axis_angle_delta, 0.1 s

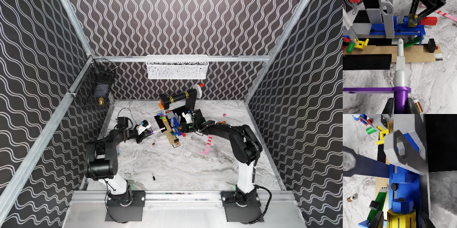R 415 -1 74, 37 62 -69, 38 -78 -50, 41. L 354 209 106, 38 -76 -53, -90 -43 -2, 16. Camera -125 62 900, 63 0 -78, 0 -100 0

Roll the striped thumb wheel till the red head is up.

right position: 0.0 0.0 0.0; rotation: -0.06 -0.41 0.91 0.1; gripper: 3.8
left position: 0.0 0.0 0.0; rotation: 0.68 0.72 0.13 0.1; gripper: 0.0
